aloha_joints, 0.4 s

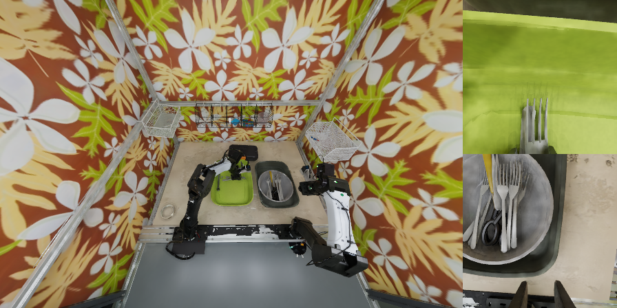R joints -17 55 63 -78 -8 -20, 184 -335 203, 36 3 -93, 8 -100 0, 25. L joints -34 124 90 -41 17 48, 359 5 22, 4 -37 -93, -99 -10 0, 29. Camera -119 64 893, 63 0 -78, -1 -100 0
[-0.593, 2.164, 1.578, -0.723, 0.289, 0.841, 0.31, -0.293, 0.952, 1.103, -1.365, -0.143, -0.352, 0.27]

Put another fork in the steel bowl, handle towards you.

[-0.592, 2.167, 1.571, -0.730, 0.290, 0.842, 0.30, -0.293, 0.952, 1.103, -1.365, -0.143, -0.352, 0.27]
